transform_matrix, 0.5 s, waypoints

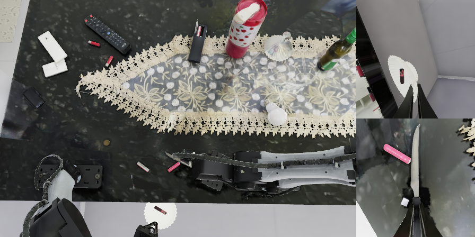R 26 -113 14, 12 31 -94, 93 -37 0, 12. L -147 44 -44, 55 -32 -77, -72 30 -63, 10. Camera -73 -24 886, 29 0 -96, 1 -100 1
right matrix: 0.346 0.931 0.119 0.026 0.877 -0.366 0.312 -0.113 0.334 -0.003 -0.943 0.014; gripper: 0.012
left matrix: -0.430 -0.718 0.547 -0.147 -0.900 0.296 -0.319 0.044 0.066 -0.630 -0.774 -0.044; gripper: 0.010

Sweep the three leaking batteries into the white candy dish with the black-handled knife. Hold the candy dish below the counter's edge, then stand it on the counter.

right matrix: 0.344 0.930 0.129 0.027 0.872 -0.367 0.323 -0.111 0.348 0.002 -0.938 0.015; gripper: 0.000
left gripper: 0.000
